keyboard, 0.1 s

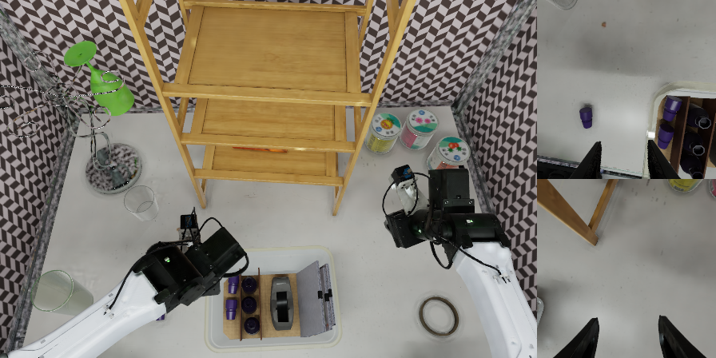R 273 778 309, -14 89 43, 93 -2 36, 56. L -156 783 195, -15 94 30, 99 11 12, 41. Camera 941, -1 88 47, 100 1 0

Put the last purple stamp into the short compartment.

L> a13 f8 s4 k1 l1 z11
